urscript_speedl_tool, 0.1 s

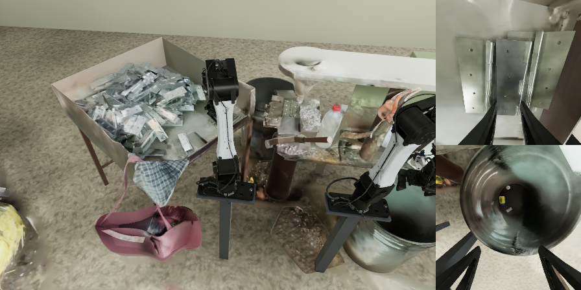R 718 912 641, 3 99 14, 97 1 -25, 94. L 14 890 993, 17 99 1, 74 -12 -66, 38. Camera 909, 0 72 69, 100 0 0

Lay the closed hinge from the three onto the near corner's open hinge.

speedl(in_tool([0.000, 0.000, 0.000, 0.00, 0.00, 0.00]), a=5) # right
rq_move(1) # right
speedl(in_tool([0.011, 0.010, -0.093, 0.22, 0.17, 0.04]), a=5) # left
rq_move(255) # left
